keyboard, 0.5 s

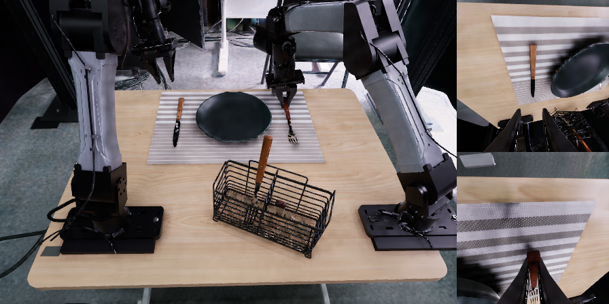R 172 535 672, 16 98 -9, 99 -16 2, 15. L -164 426 641, 17 96 -24, 98 -18 1, 34. Camera 552, 0 75 67, 100 -1 0

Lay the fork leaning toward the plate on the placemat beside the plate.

R> a1 x1 L> x1
